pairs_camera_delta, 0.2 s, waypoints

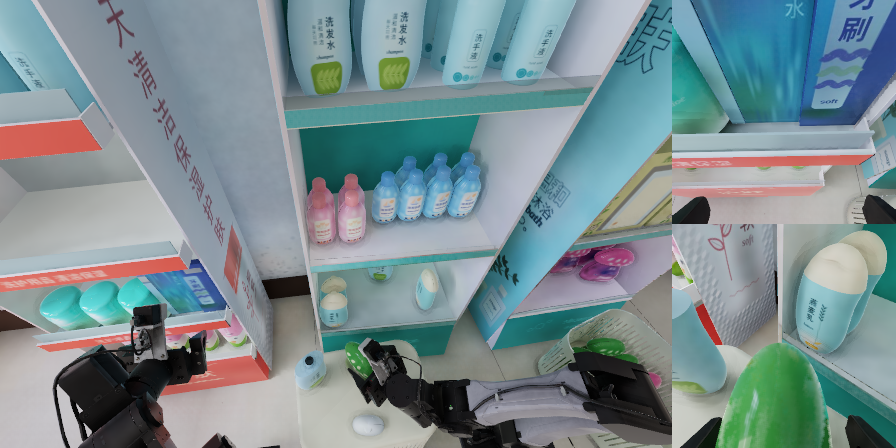R 66 330 726, -60 -19 78, 72 -54 43, 75. L -310 226 589, -8 -24 97, 99 -10 6, 92. Camera 884, -3 -68 -73

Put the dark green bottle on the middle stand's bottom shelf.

R: position x=-5 y=-12 z=-11 rotation rx=+1.6 ry=-2.3 rz=+2.3 grip=+1 | L: position x=+0 y=+0 z=+0
